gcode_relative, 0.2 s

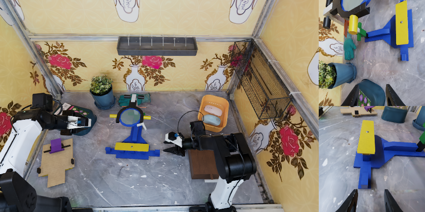R 301 -116 70, 11 89 -44, 99 -8 9, 39. L 331 248 234, 42 -58 -70, -84 3 -54, 40. Camera -133 -62 902, 64 -2 -76, -2 -100 1

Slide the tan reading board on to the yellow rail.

T1 G91 G1 X-0.2 Y-0.4 Z-0.1 A-0.2 B0.3 C0.1 S40.0
T2 G91 G1 X-11.2 Y23.8 Z-11.7 A3.4 B3.0 C2.6 S45.6
